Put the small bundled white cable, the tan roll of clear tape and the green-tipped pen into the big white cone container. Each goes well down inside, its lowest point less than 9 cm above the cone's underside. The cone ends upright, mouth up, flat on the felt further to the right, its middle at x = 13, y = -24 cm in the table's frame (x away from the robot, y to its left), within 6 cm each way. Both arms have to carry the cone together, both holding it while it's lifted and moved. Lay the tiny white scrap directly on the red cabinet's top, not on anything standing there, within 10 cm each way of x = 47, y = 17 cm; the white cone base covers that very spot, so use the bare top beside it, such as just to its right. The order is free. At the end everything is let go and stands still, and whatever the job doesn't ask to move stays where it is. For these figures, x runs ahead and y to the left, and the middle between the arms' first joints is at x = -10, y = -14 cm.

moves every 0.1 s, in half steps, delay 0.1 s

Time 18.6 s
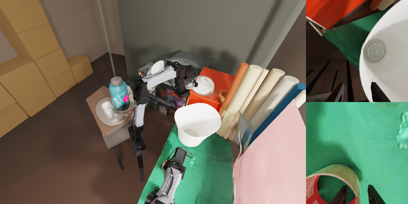C544 R532722332515592536592501460034 L549669423530595490537479409044

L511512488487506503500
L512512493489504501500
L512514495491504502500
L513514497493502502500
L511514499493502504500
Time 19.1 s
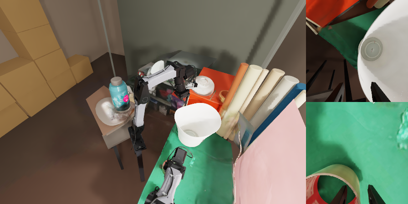C544 R532722332515592536592501460034 L549669422530594486535476409044

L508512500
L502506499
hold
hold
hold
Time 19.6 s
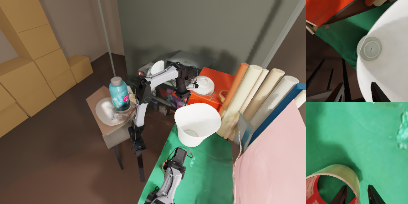C544 R532722332515592536592501460034 L550670421528595483534474410044

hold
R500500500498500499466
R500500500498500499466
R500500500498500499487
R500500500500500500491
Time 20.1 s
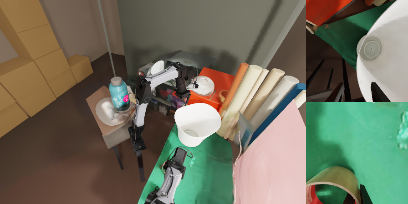C544 R532723332515592536592500460009 L550670421528595483535474410044

R500500500500500500491
R500500500500500500491
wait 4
R502472501
R501444502
R506402508
R510368517
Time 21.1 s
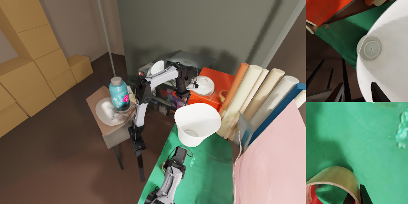C544 R532717332515592535592500460009 L550670421528595483535474410044

R510348517500502500491
R508346510
R505350503491504504491
R502358499488504505491
R507364504488504505491
